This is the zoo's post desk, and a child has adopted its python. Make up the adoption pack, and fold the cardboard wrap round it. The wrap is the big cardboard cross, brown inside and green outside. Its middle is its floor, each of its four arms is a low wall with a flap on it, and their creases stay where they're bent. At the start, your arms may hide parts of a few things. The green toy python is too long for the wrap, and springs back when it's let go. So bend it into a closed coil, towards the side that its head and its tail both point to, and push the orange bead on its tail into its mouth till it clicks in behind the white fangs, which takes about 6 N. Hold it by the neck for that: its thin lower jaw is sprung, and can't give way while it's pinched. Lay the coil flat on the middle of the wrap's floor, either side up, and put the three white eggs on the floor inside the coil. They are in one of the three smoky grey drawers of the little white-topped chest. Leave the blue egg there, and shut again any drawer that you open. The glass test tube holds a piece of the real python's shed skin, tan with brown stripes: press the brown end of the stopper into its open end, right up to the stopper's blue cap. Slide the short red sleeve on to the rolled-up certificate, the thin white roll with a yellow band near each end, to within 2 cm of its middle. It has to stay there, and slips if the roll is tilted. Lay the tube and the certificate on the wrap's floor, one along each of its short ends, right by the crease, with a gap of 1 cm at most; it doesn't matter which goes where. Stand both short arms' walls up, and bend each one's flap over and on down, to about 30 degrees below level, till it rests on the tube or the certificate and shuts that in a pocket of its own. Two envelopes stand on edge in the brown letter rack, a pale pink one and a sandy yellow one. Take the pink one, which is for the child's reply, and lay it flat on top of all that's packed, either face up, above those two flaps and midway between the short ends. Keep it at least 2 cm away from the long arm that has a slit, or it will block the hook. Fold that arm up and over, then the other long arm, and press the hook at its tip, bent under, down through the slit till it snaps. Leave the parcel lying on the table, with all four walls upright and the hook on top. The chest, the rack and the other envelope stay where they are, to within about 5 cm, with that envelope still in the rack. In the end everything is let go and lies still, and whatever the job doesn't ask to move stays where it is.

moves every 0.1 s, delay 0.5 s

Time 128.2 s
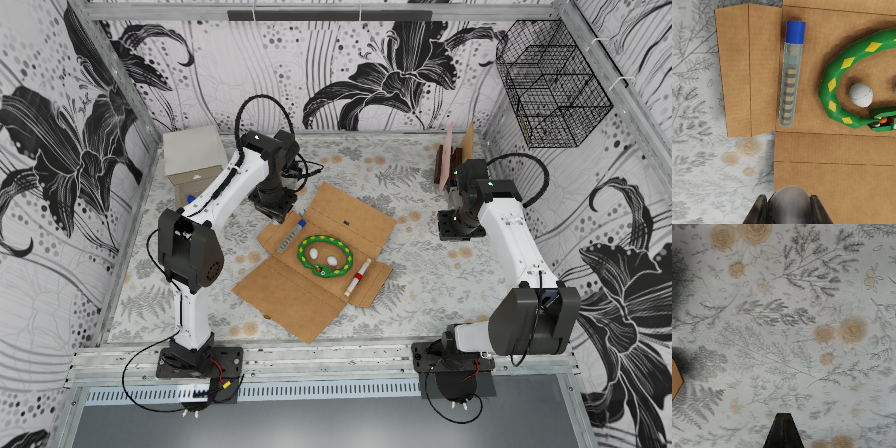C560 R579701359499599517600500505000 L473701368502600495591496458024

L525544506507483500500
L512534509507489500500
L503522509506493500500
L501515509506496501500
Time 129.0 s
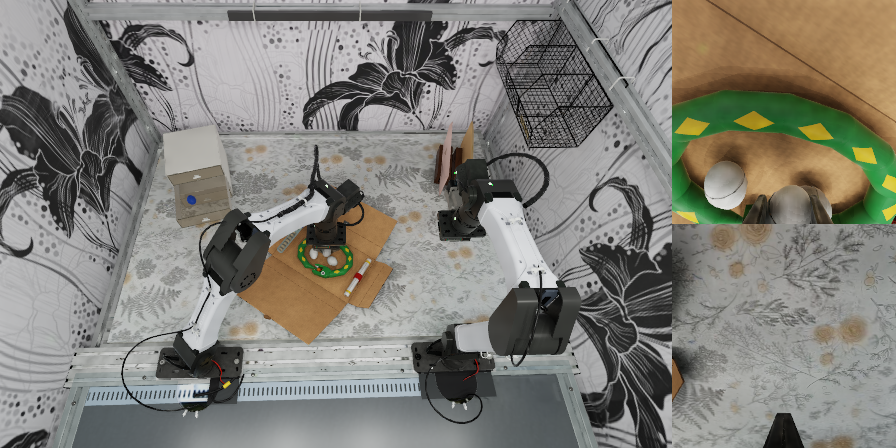C560 R579701359499599517600500505000 L501729361501600495600499500024

L497506504504498502514
L497506504504499502509
L498504502503499502500
L500501502
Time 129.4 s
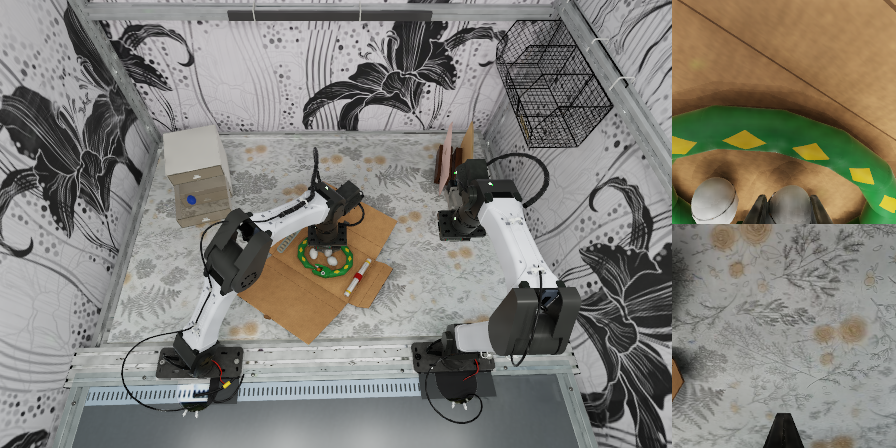C560 R579701359499599517600500505000 L502731362503600497600497502024

hold
hold
hold
L499492500501500499500
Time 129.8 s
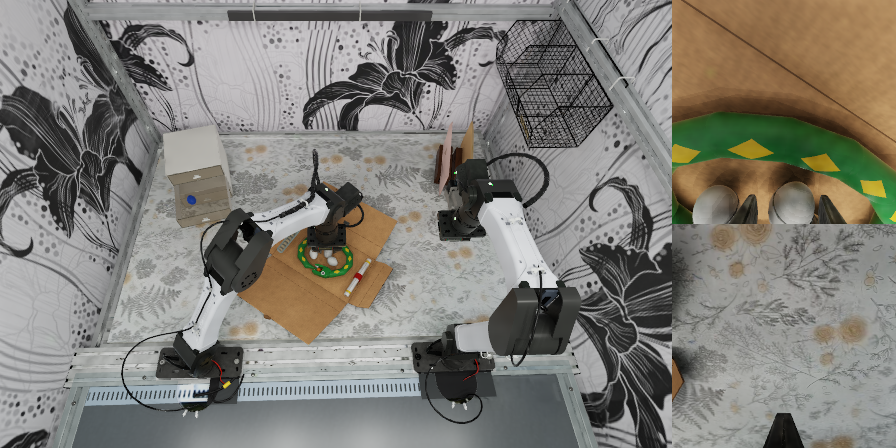C560 R579701359499599517600500505000 L502732362502600498600498503035

L499483501503500497500
L488471505511499496500
L479458510518498494500
L458455516529497496500
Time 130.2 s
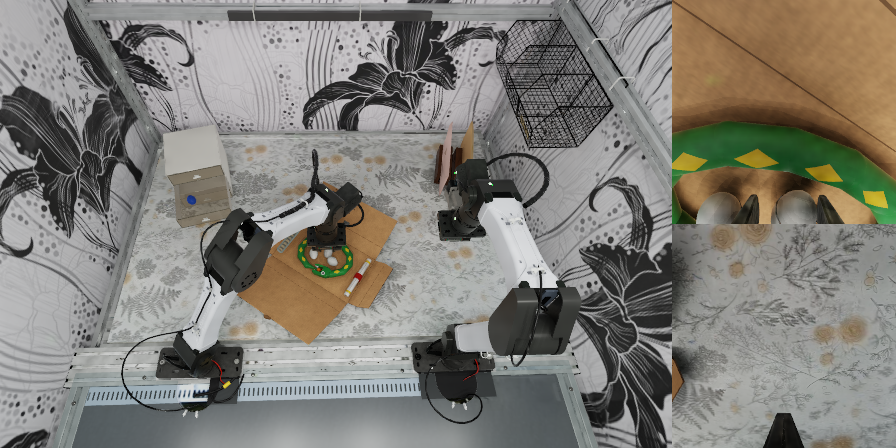C560 R579701359499599517600500505000 L501733364501600501600499504034

L442459526536495497500
L426470530540493501500
L423475535542493503500
L425475537544493504500
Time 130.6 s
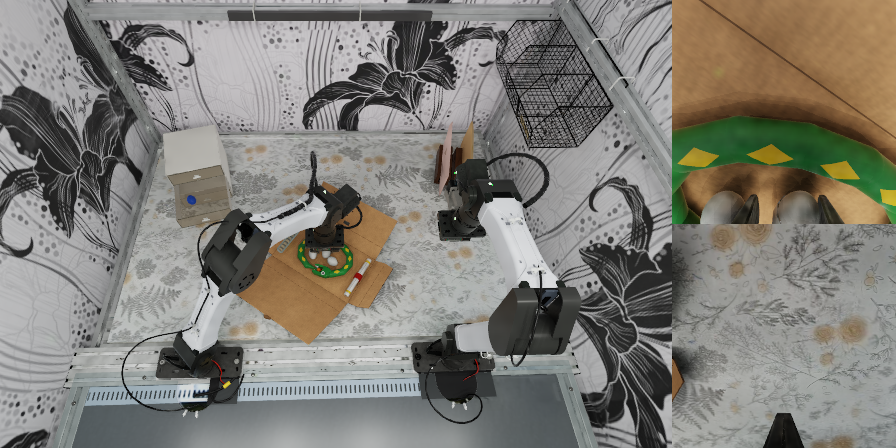C560 R579701359499599517600500505000 L500733363500600501600500504034

L426472538546494504500
L428468538547495504500
L430465537547496504500
L437462536545497504500
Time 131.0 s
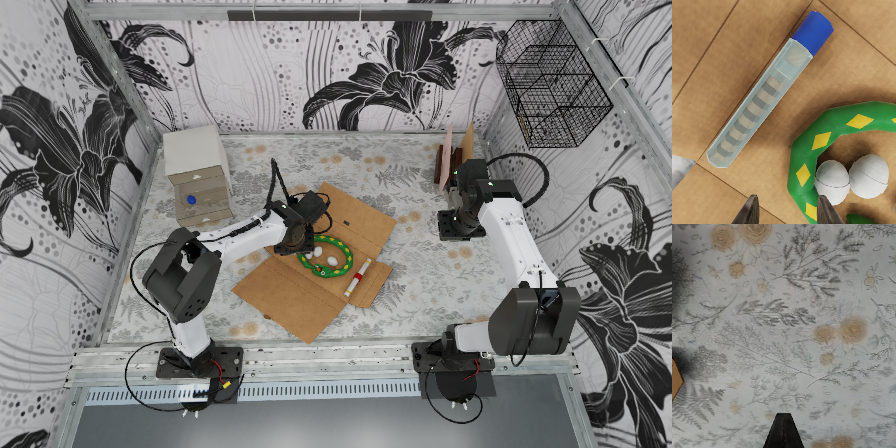C560 R579701359499599517600500505000 L476724361496596529599501511034

L442460535543498505500
L450460532539499505500
L456461529536499505500
L475465530529503503500
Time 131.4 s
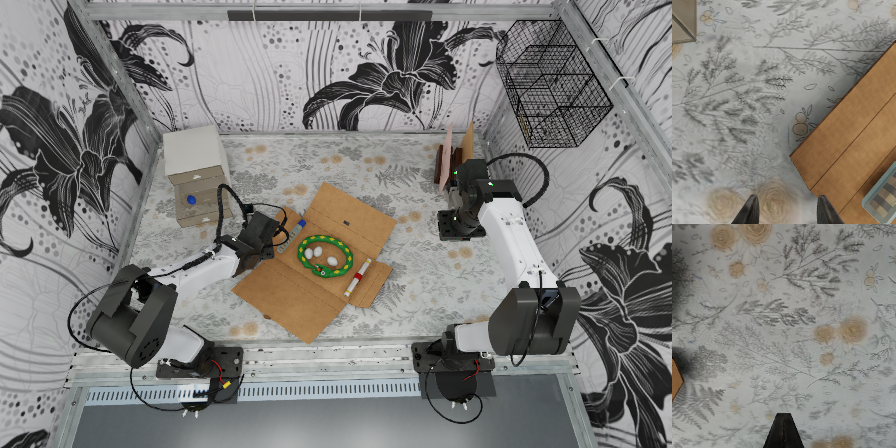C560 R579701359499599517600500505000 L448724364485579559598503521034

L489471531522505502500
L495474537518506501500
L494477541516505501500
L493477547513505501500
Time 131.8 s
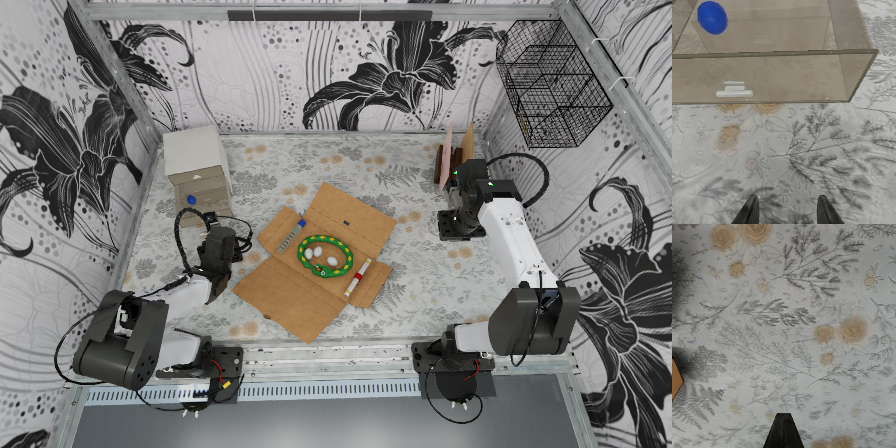C560 R579701359499599517600500505000 L427724366475560576595503530034

L494473553513505501500
L495470555512505500500
L495474554510505500500
L494475553510504501500
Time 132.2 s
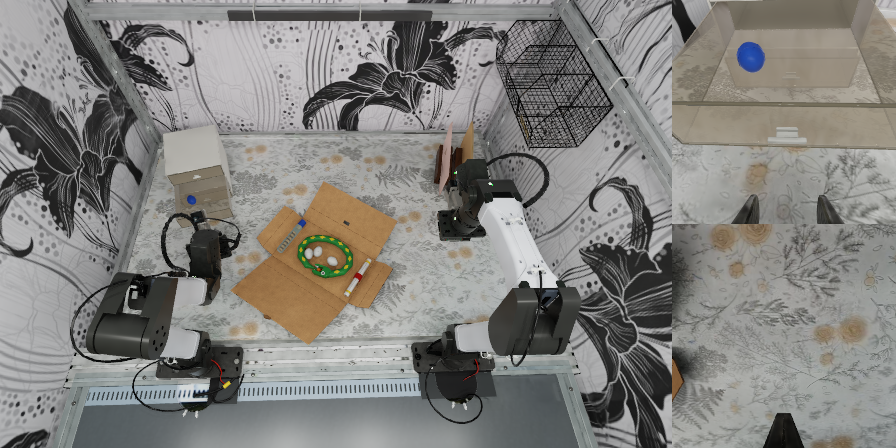C560 R579701359499599517600500505000 L418724372471547583595502532034

L493477552509504501500
L493480547507504501500
L493481543507504501500
L495482535506504501500
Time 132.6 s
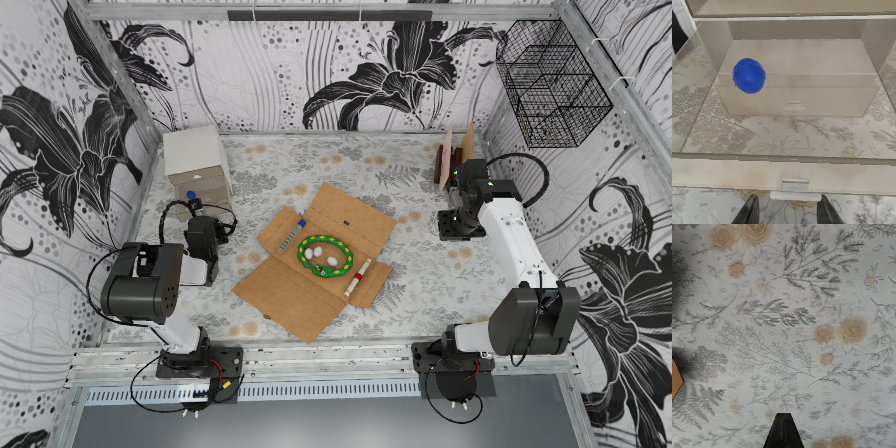C560 R579701359499599517600500505000 L413724384471545584595501532034

L497484528506503501500
L498485521505503501500
L499485517505503501500
L499485514505503501500
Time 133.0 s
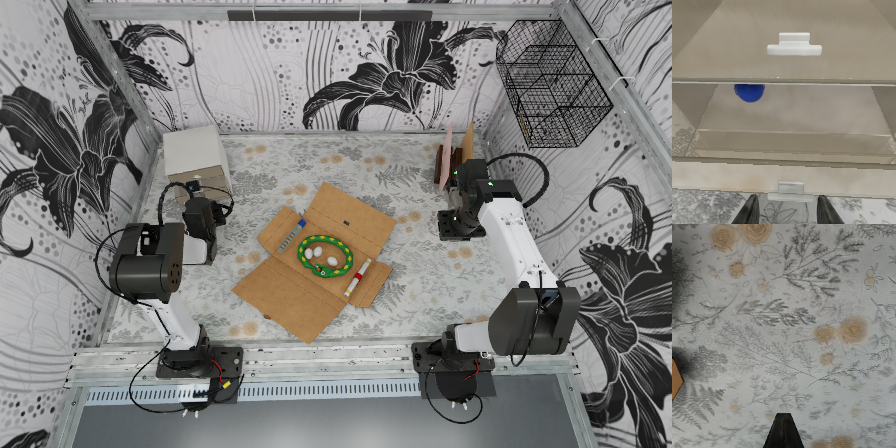C560 R579701359499599517600500505000 L410722396471543586595500532033

L500485512505503501500
L500485511505503501500
L500485511505503501500
L500485511505503501500
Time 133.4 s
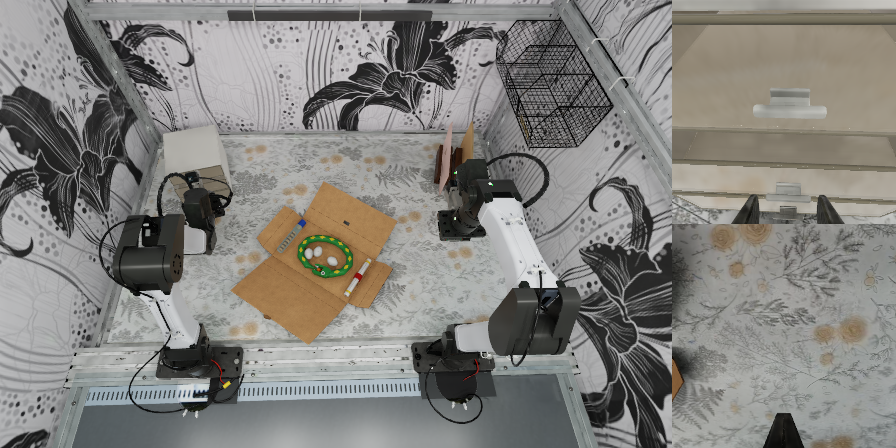C560 R579701359499599517600500505000 L408722403471542586595500532033

L500486510505503501500
L501490507504502501500
L501493504503501500500
L501495503
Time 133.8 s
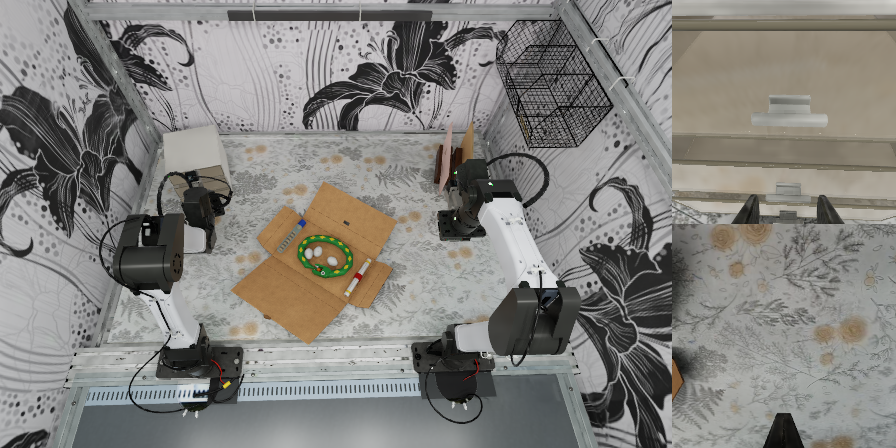C560 R579701359499599517600500505000 L408722403471542586595500532033

L500496502
L500497501
L500498501
L500498501
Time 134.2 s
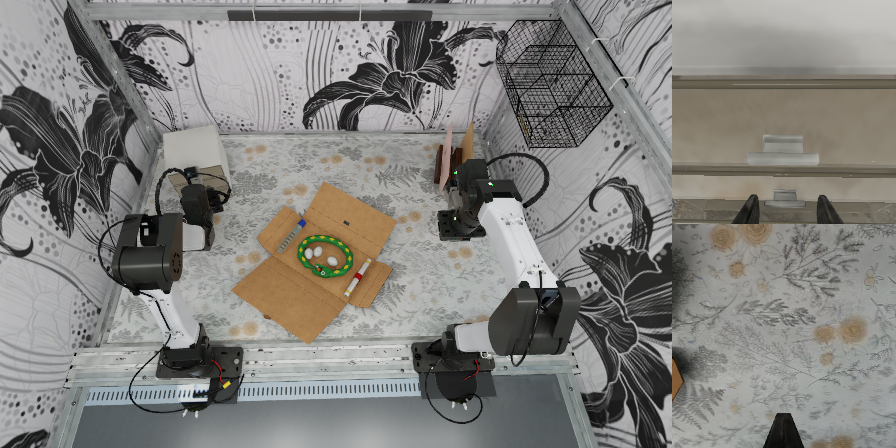C560 R579701359499599517600500505000 L408719406473540588596500530033

L500498501
L500498501
L500498501
L500498501
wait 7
R490505496500502506500 L503498493
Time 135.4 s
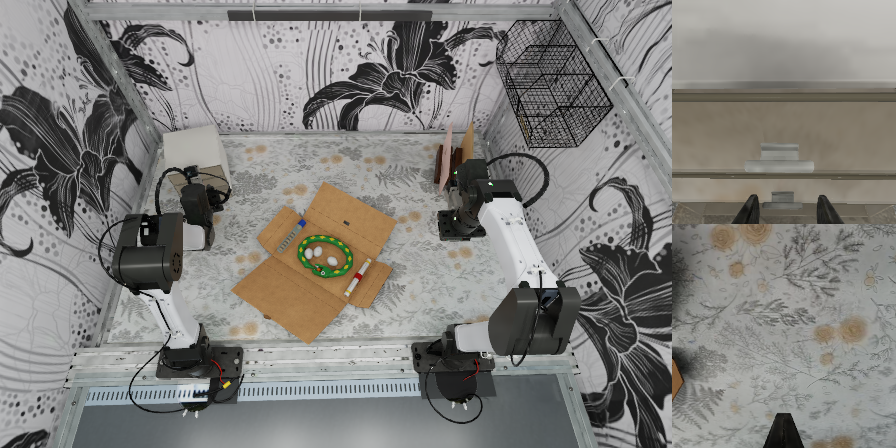C560 R579701359499599517600500505000 L408718406473538588596500529033

R480510492500504511500 L506497487
R462523479500508521500 L515497474496505500500
R448532470500511530500 L522498461491509499500
R436536464500513536500 L534506459482518498495
R431535466500515540500 L543518462473527497495
R429534469500516541500 L551534465465534497492
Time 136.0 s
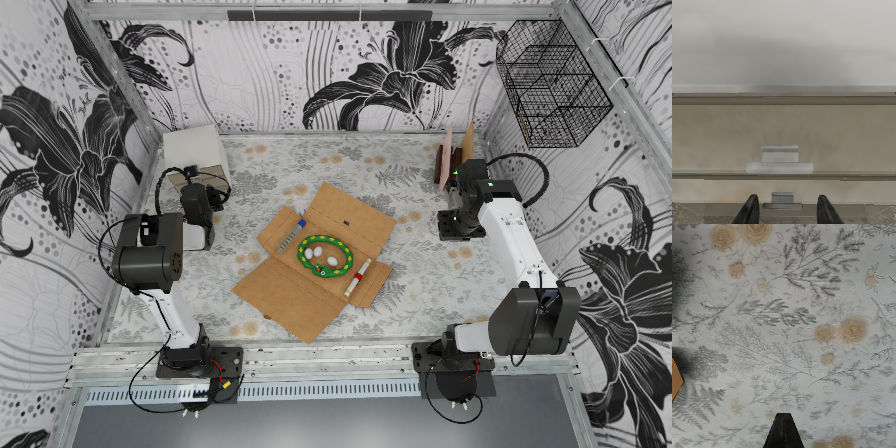C560 R578701359499599517600500504000 L408718406473538589596500529033

R430532471500516541500 L556543464459539497492
R440527480501513535500 L559542463458541496492
R449522491502511529500 L559539459458542495492
R465512504503508520500 L560542455457543495492
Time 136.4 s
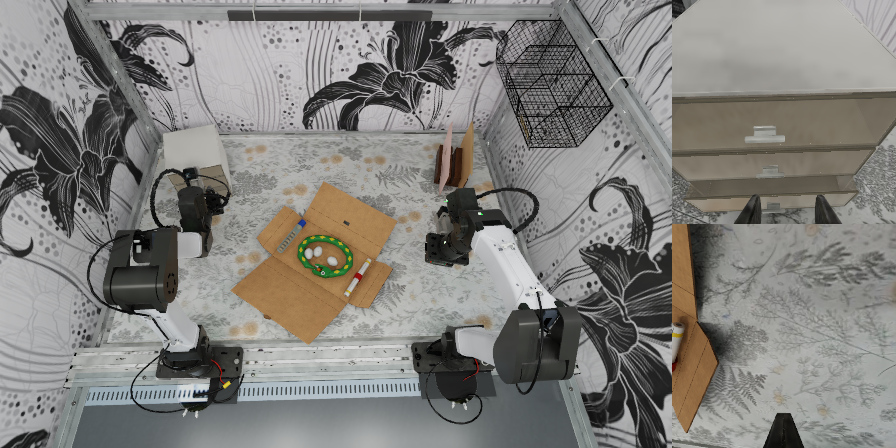C560 R565714346476596512597525493000 L414712400481539590598498521030

R476506511504505513500 L559546450454543495493
R486498514504503508500 L556544448455541495494
R490496510504501505500 L554537447456540494495
R493497504503500504500 L544534448462532495495
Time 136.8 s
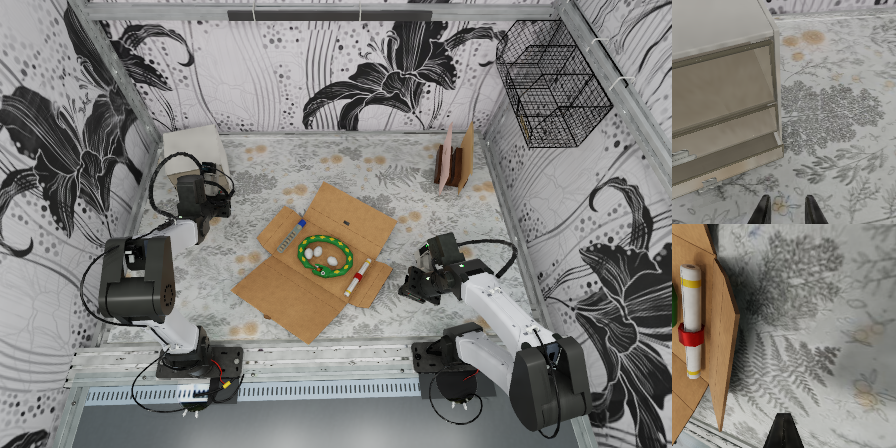C560 R548729330448585512582553479000 L427714398511562578599497488019

R495497502502499503500 L535531450467526496500
R496498501502499503500 L522526452474517497500
R496499500 L514520460480510497500
R497499500 L507512467485505498500
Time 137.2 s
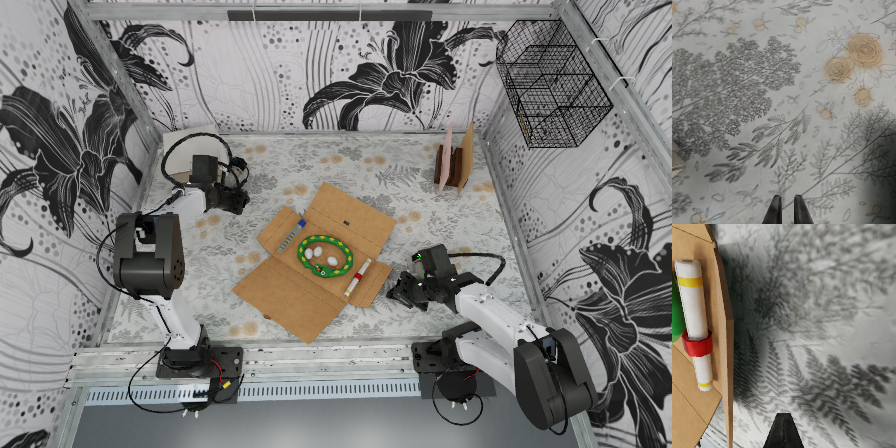C560 R542732331440579515575561474000 L444722398538581545587485454007

R498499500 L504507472488503498500
R499498500 L504506475489503498500
R499499500 L504506476489503498500
L505506476489503498500
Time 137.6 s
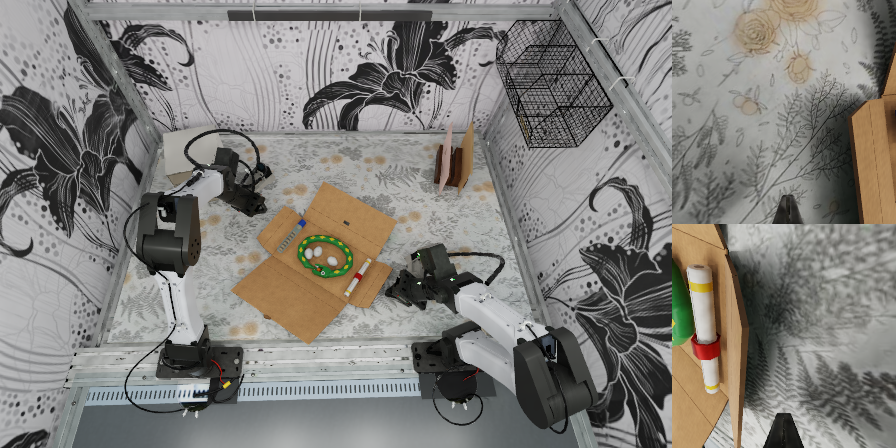C560 R542732332439578516574563475000 L455730393547587517574471439000

L504506476489502498500
L503506478490502498500
L502505482492501499500
L501504486494501499500
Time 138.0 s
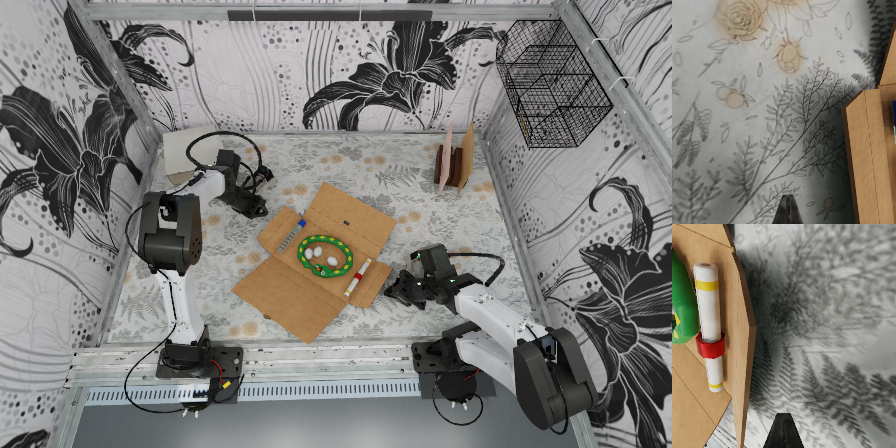C560 R541732332438577516573564476000 L455731392548587514573470438000

L500504490496500500500
L499504493497500500500
L500503496
hold
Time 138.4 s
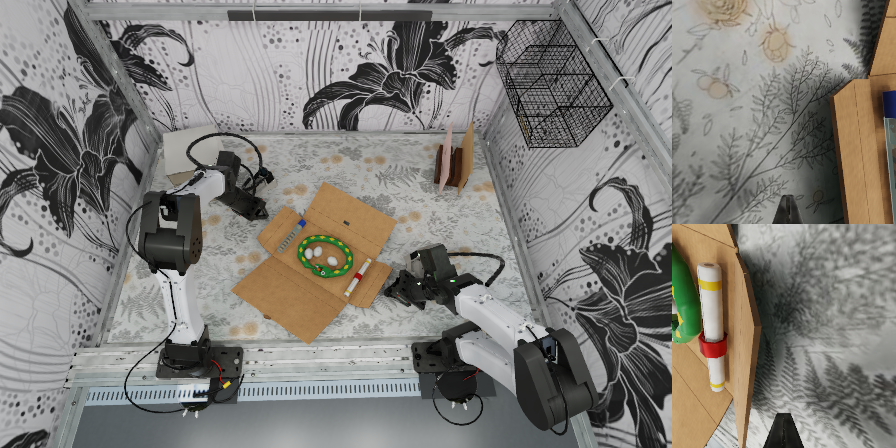C560 R541731332437576517572565476000 L456731389549587509571466439000

hold
hold
R497502503 L503501499500501501500
R494503507 L507503497
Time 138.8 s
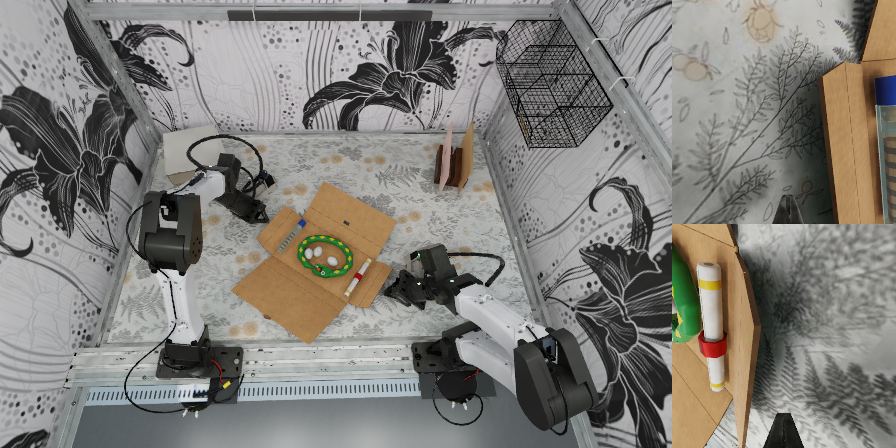C560 R541731332437576517573565476000 L456732386550586505571463440000

R490497510503500500500 L511500494501503501500
R488489514506500502500 L514497492501504501500
R487479518511499503500 L515491493503504501500
R487473520512499504500 L515484494505504500500
R485470522512498504500 L518482491505505500500
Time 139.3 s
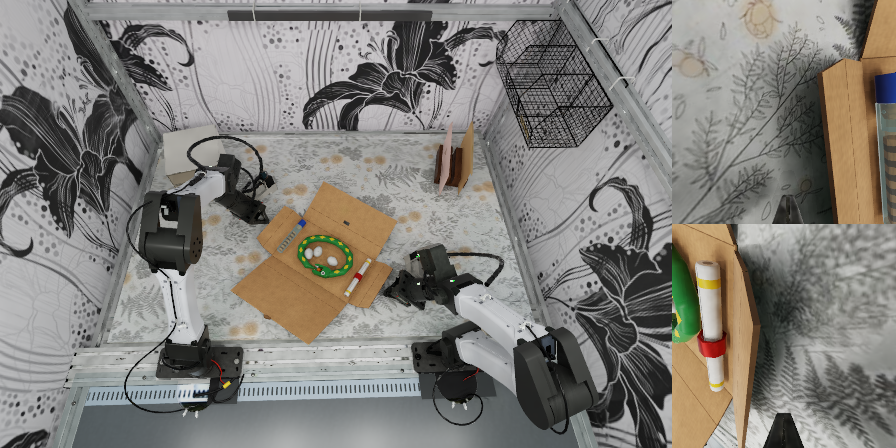C560 R540732332438577515573564476000 L456732385550587504571462440000

R482468524511497504500 L522478489506506500500
R479469526509497503500 L523481489505507500500
R477472527507497502500 L521485489504506500500
R480477525505497502500 L515489493503504500500
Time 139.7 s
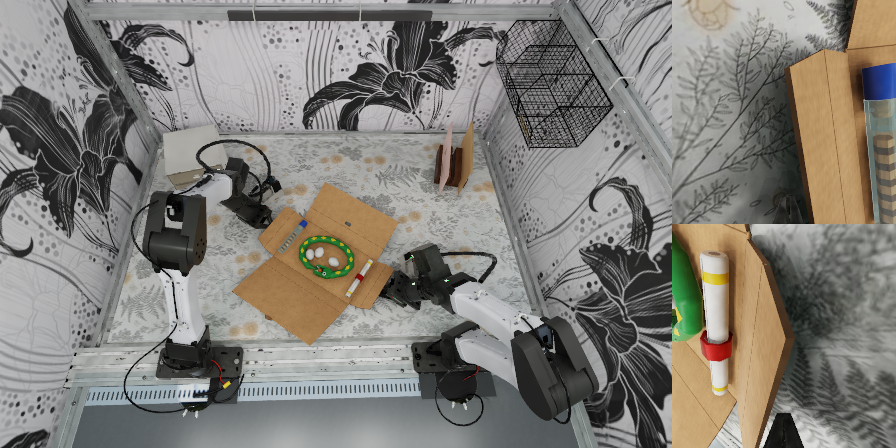C560 R537732331437576514573565479000 L461734382550587500568461438000

R483481522505498502500 L510490495503503500500
R489484518505499502500 L506488500503501500500
R491485515506500502500 L503487502504500500500
R493485514506500502500 L502487502504500500500
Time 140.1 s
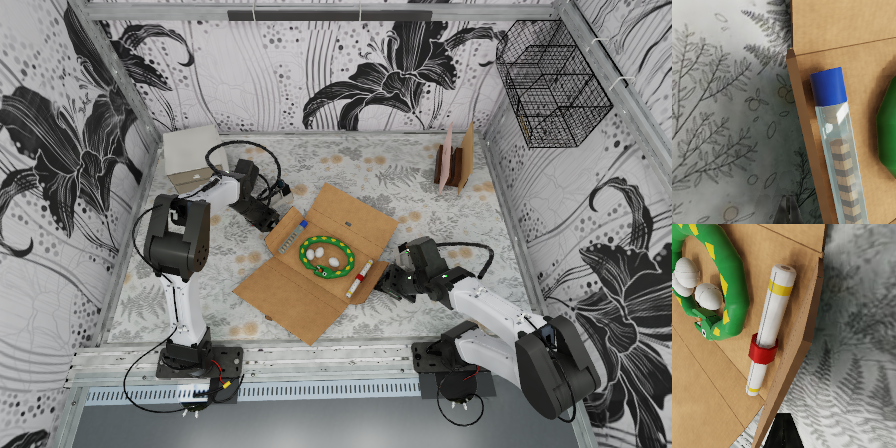C560 R533726335434574515572568485000 L467731378550587499563463432000

R493485513506500502500 L502487502504500500500
R493485514506500502500 L502487502504500500500
R493485514506500502500 L502487502504500500500
R495488512505500502500 L502488503503500500500
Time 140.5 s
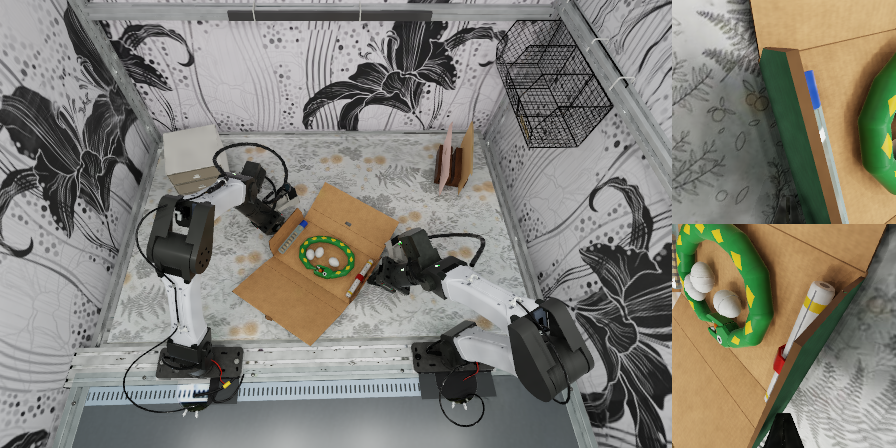C560 R529724337434574513573567487000 L470732376550587496561462430000

R497493508504501501500 L500492503
R500498504 L500497502
R500499503 L500499502
R500499503 L500499502
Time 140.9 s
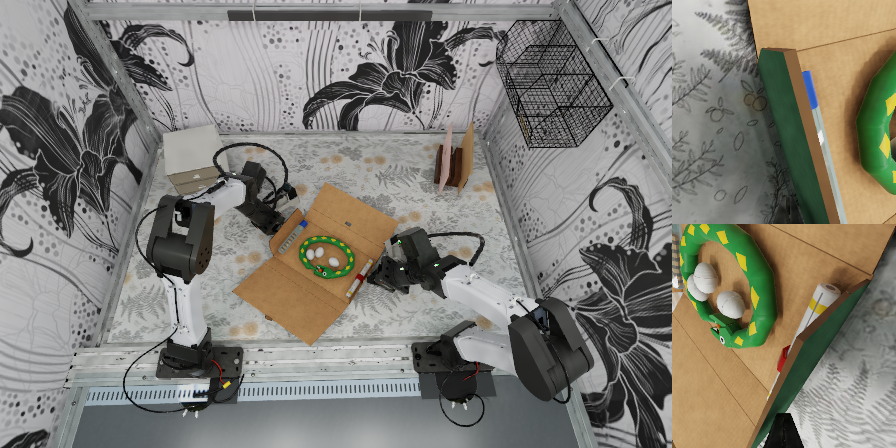C560 R528723338434574514573568488000 L470731376550587497561463430000

R500499502 L500499502
L500499502
L500499502
L501499501
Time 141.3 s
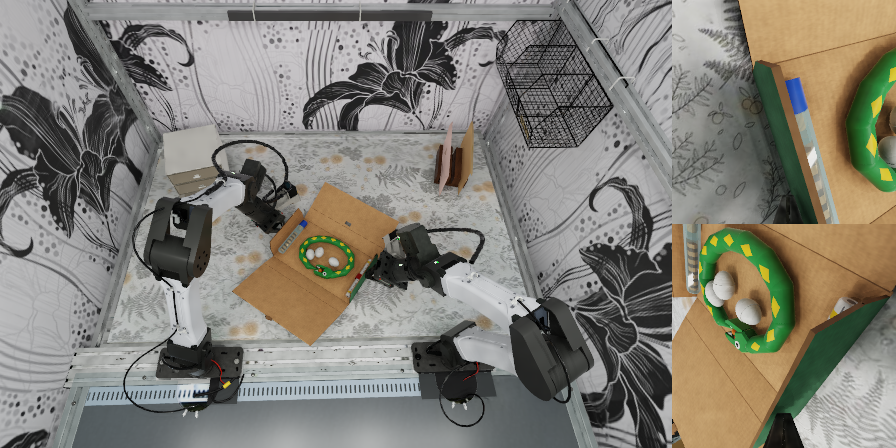C560 R527721340433573516572569490000 L471729376549587499561464429000

hold
hold
hold
R502501499
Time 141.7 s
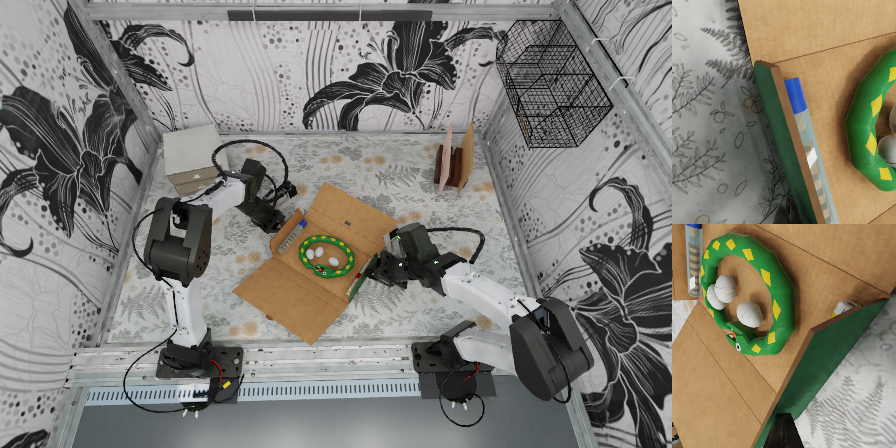C560 R527721341433572517572569490000 L470729376549587499561465429000

R503501499 L502500499
R500502501498498500500 L503500499
R496502502497497499500 L504500498
R492503504496496499500 L504500498
R490503506496496499500 L504500498
R490505506495497498500 L504500498
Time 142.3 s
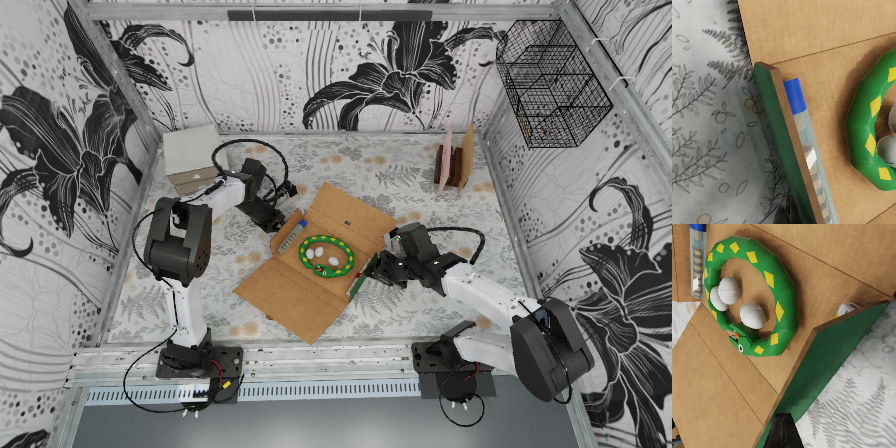C560 R527720341433572518572569490000 L470729377549587499561465429000

R490506505495497497500 L504500499
R492509504495497497500 L503500499
R495512502494497497500 L503500499
R501516499493499496500 L502500498
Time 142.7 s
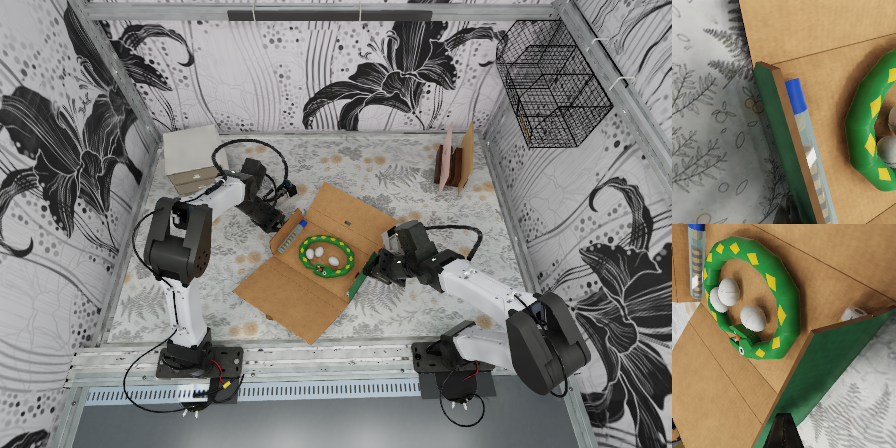C560 R526721342433572516572569490000 L470729377549587499561465430000

R505518496492499495500 L501500498
R507519495492500494500 L501501498
R507522494491500493500
R507522494491500493500 L500501498
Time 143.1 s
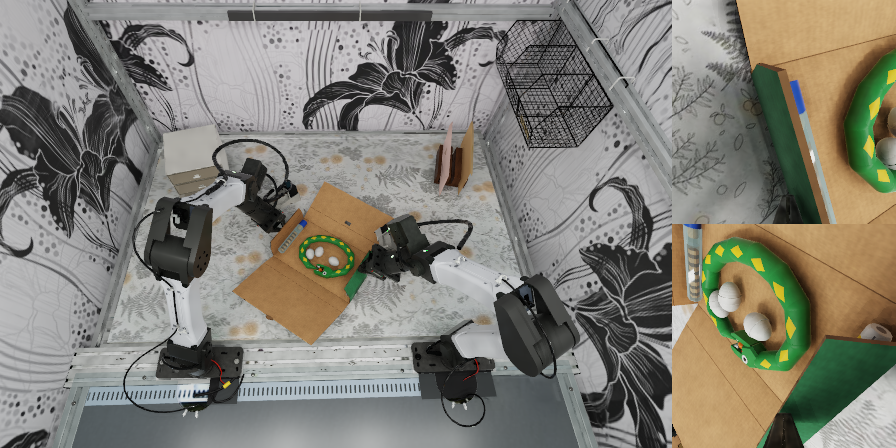C560 R523722344434574513573567490000 L471729377549587499561465429000

R508521493491500493500
R509518493492500494500
R509516492493500494500
R509515491493500495500
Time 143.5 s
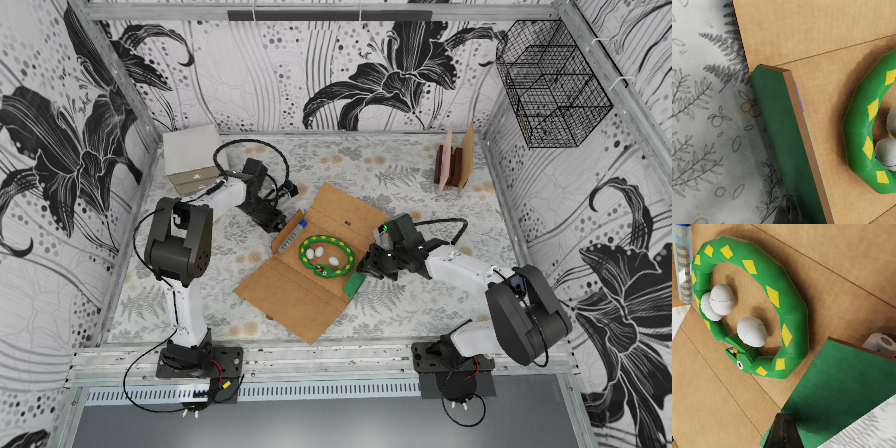C560 R522724345434575509574566488000 L471729377549587499561465429000

R509515490493500494500
R509515490493500494500
R510515490493500494500
R509514490493500495500
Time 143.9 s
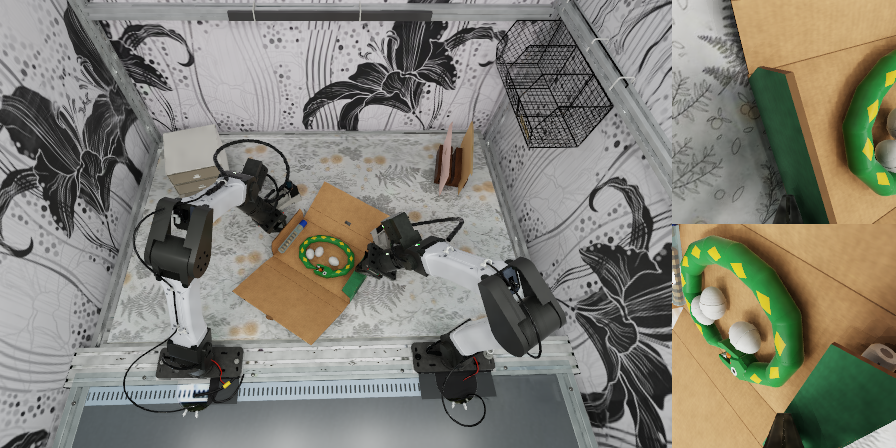C560 R521726346435576508575565487000 L471729377549587499561465429000

R509512490494500495500
R507510491495500496500
R507508492495500497500
R506506493496500497500
R505505494496500498500 L498500500
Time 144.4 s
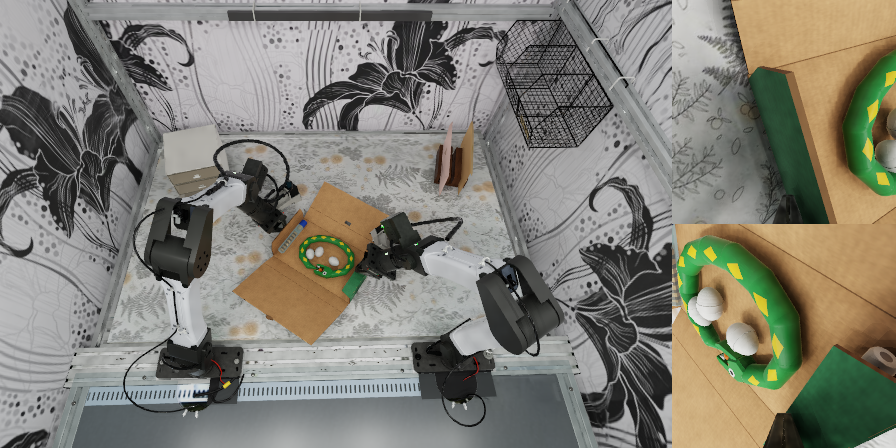C560 R521727346435576507575565486000 L471729377549587499561465429000

R504504495497500498500 L497500501
R502503496 L497500503
R501502497 L497500503
R501501498 L498500503
